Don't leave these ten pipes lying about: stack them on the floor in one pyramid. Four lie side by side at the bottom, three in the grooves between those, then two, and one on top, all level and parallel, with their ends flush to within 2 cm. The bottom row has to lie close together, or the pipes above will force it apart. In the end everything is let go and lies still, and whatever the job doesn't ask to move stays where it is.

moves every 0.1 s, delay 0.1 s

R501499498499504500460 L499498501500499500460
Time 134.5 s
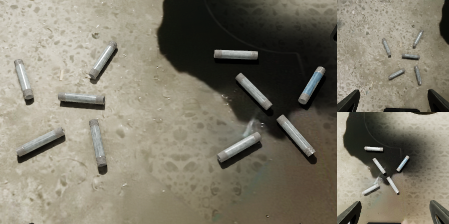C567 R570596320499588548600499504094 L431596318499589546600501501094

R503498497499509501460 L498496502500498500460
R500498495499520502467 L496496510503495500467
R496498494500530503487 L493495517506492500487
R484509492502539505493 L490505527509488500494
R477520488505547507500 L487517535511485500500
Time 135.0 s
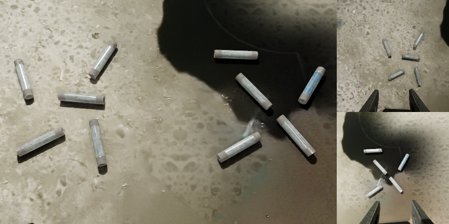C567 R567597320504589546599502489043 L430596320498589546600500505042

R467539485506550510500 L487539538510484499500
R463546488510552512500 L487547539512483500500
R460556490510552513500 L487552538514483500500
R457562493510552515500 L487551538516483500500
R456567493510550514500 L487551537516484500500
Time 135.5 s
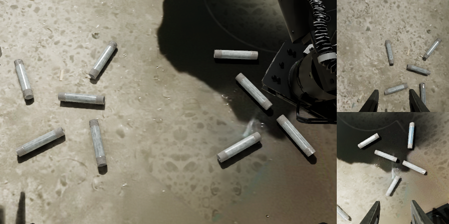C567 R548619310513592536584509446042 L427622329492590544598498522042

R454569492509548514500 L487552537515484501500
R458569493507540510500 L489554534511486501500
R463566493505534508500 L491558530507488500500
R477553496504523503500 L494550520504491500500
R487542497503514500500 L496541513503494501500
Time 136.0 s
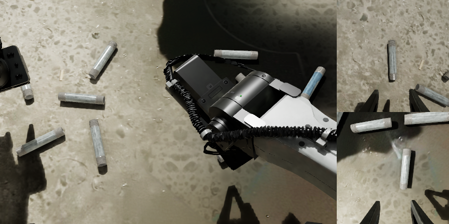C567 R528652302517595527552515416042 L424653335486589543593496537042

R498526497502506497500 L498525506502497501500
R505516495500502495500 L498517501501498501500
R508507497500501495500 L498507502
R508504498500501494500 L498503502
R508503498500501494500 L498502503
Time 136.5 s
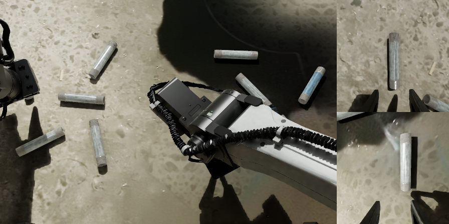C567 R526658301518595527548515414042 L424660335486590542592496538042

R509503497500501494500 L498502502
R508501498501500495500 L498502502
R508501498501500495500 L498502501
R508501498501500495500 L499503500
R506500498500501496500 L499502500
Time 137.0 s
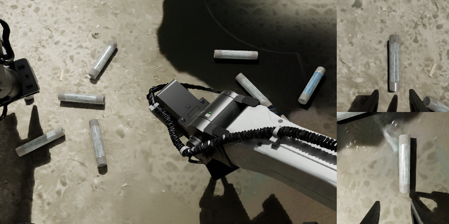C567 R527659301520594527548514414042 L424660335485589543592497539042

R505500498
R504500498
R503500497
R503500497
R502500497
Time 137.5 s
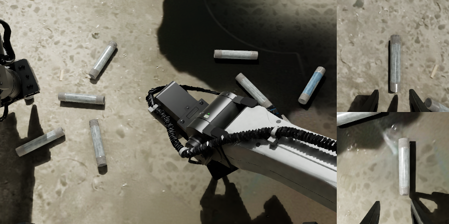C567 R528659301522593528548514413042 L424661335484589543592497540042

R502500498
R501500498
hold
hold
hold
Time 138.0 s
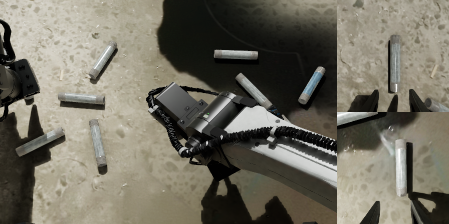C567 R529659301523594527548513413042 L424661335484589543592497540042

hold
R498502499500499501500
R498504497499498500500
R497511494497498498500
R497518493495498496500
R499523493494499495500
R500524496494500495500
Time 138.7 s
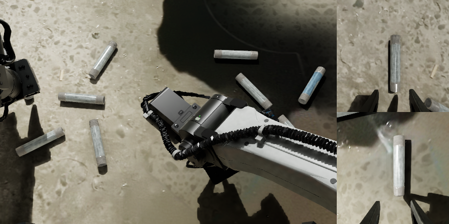C567 R528662299527593524550507414042 L424661335484589543592497540042

R499520498496500497500
R497517501498500499500
R495512503
R495509503501500502500
R495507503
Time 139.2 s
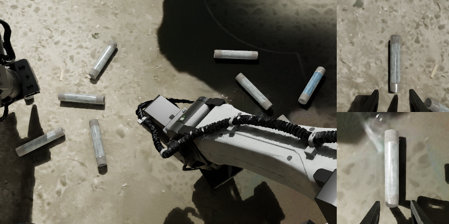C567 R529668297533593518551498414042 L424661335484589543592497540042

R496506502
R496505502
R496504502
R496504502
R496504502
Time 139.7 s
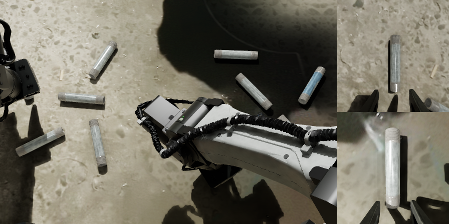C567 R529668298533593518551498414042 L424661335484589543592497540042

R497503501
R498502500
hold
hold
hold
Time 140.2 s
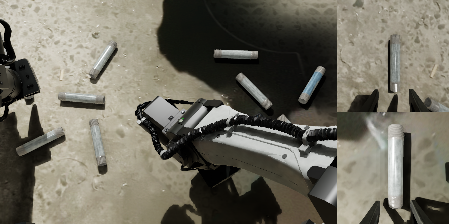C567 R528669298532593519551500414042 L424661335484589543592497540042

R500500499499500500460
R500500499499500500460
R500500499499500500480
R500500499499500500482
R500500499499500500482
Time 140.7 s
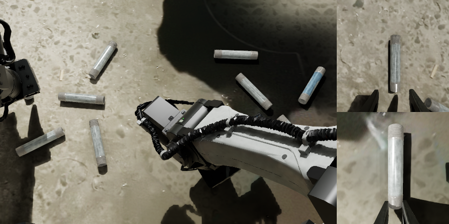C567 R528669298532593519551500414019 L424661335484589543592497540042

R500500499499500500482
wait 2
R500495499500500501490
R500489499
R496477504503494503490
R492464509505489506490
R476457529505474505490
R462455549506460502490
R448466567506447498490
R443478576506440495490
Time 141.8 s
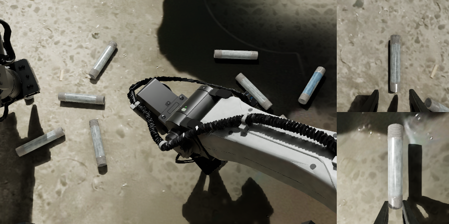C567 R519659305520594528570507429019 L424661335484589543592497540042

R441490582507440495490
R438492586509441497490
R442496581510449500490
R447500576511456502490
R465502555509473502490
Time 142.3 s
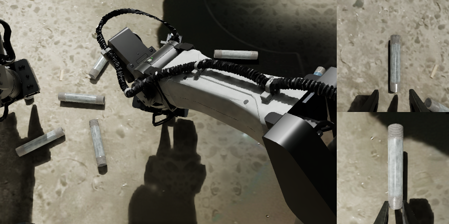C567 R500662329504594534599501486019 L424661335484589543592497540042

R480501539507488502490
R488493527507496503490
R490486524508498504490
R492483523509499505490
R492483522509499505490
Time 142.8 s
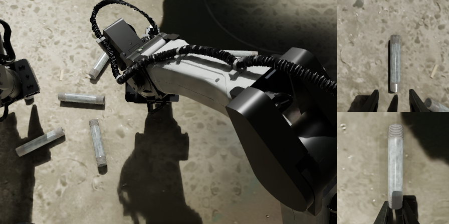C567 R495667335501594533600499501019 L424661335484589543592497540042

R492483522509500505490
R492483522509500505490
R492484520508500505490
R493486516507500504490
R496491509504500502490
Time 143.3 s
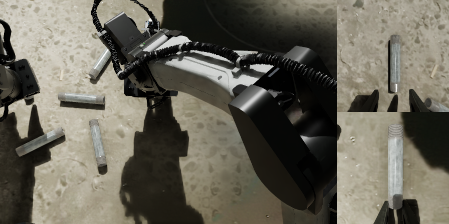C567 R494665339497593537600502502019 L424661335484589543592497540042

R498494504
R500495502
R501497501
R501498500
R501498500
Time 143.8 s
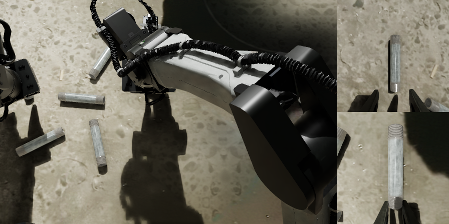C567 R492664341496592539600504502019 L424661335484589543592497540042

R501498500
R501498500
R501498500
R501498500
R501498500
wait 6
R502502499 L503503497498500500500
R503504500499500499490 L506507495496501499500
R504509499498500498490 L506513494493501499500
R504514499497500497490 L504520492491500499500
R504517498496500497490 L502522493491500499500
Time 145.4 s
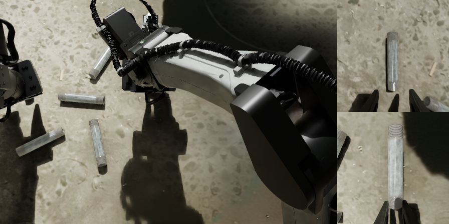C567 R493664341496592540600504502019 L425663334486590541592498538042

R504521497496500496490 L501519496492499499500
R504523497495500496490 L500512498495499499500
R504524496495500496490 L500508500496499500500
R504524496495500496490 L499502502
R504523496495500496490 L499500502
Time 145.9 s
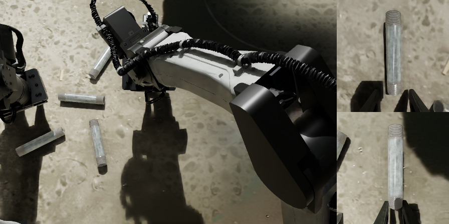C567 R493664342496592540600503501019 L426669332487594533593499538042

R504522496495500496490 L499499502
R504522496495500496490 L499499502
R505519495496500496490 L499499502
R504511496497500498490 L498499502
R503504498 L498499501
